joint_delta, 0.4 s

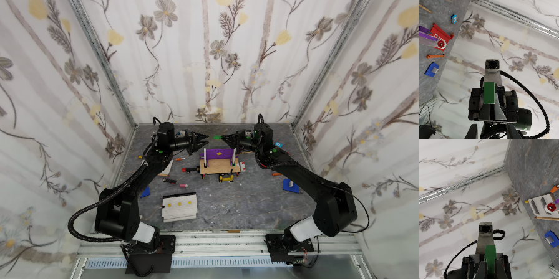R joints 27 87 68 4 -30 100, 383 -18 292, 52 81 -25, -39 -4 -92, 8. L joints -15 85 63 9 54 -101, 365 68 301, 34 -93 -16, 39 -2 92, 27. Camera -127 63 893, 64 -2 -77, -1 -100 1

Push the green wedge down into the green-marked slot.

R502504516526506507492 L497504518517473484499
